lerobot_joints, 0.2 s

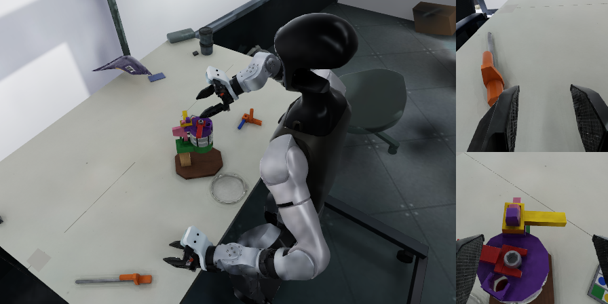R joints -51 -44 22 -30 96 61 -40, 308 -9 235, 65 59 -48, 67 -75 -1, 75. L joints 36 31 3 -2 -31 -23 8, 174 333 71, 90 33 -30, 30 -94 -15, 36. Camera -109 506 825, 34 -54 -77, -84 -53 0
{"right_j1.pos": -51.3, "right_j2.pos": -44.1, "right_j3.pos": 21.7, "right_j4.pos": -30.5, "right_j5.pos": 95.6, "right_j6.pos": 61.1, "right_j7.pos": -39.6, "right_grip.pos": 89, "left_j1.pos": 36.4, "left_j2.pos": 30.9, "left_j3.pos": 3.0, "left_j4.pos": -2.2, "left_j5.pos": -30.8, "left_j6.pos": -22.7, "left_j7.pos": 7.8, "left_grip.pos": 43}

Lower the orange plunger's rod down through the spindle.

{"right_j1.pos": -51.3, "right_j2.pos": -44.1, "right_j3.pos": 21.7, "right_j4.pos": -30.5, "right_j5.pos": 95.6, "right_j6.pos": 61.2, "right_j7.pos": -39.6, "right_grip.pos": 90, "left_j1.pos": 38.5, "left_j2.pos": 33.1, "left_j3.pos": 5.2, "left_j4.pos": -6.4, "left_j5.pos": -39.6, "left_j6.pos": -14.4, "left_j7.pos": 9.8, "left_grip.pos": 42}
